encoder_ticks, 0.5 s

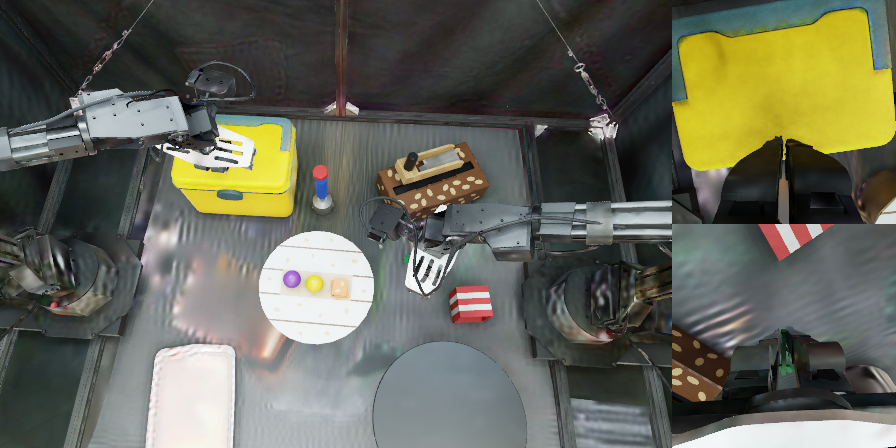R joints -9 -5 33 -1 58 17, 50 -171 92, 2 4 -100, -90 43 0, 3. L joints 27 -9 23 15 68 -60, 187 195 181, 29 -3 -96, -15 -99 -2, 0. Camera -189 -24 871, 37 2 -93, 6 -100 0
1945,1991,2425,2033,2707,2241,3,2353,1945,2305,2224,2820,1368,0

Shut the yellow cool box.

2003,2021,2243,2030,2822,2165,0,2355,1936,2296,2220,2823,1378,0
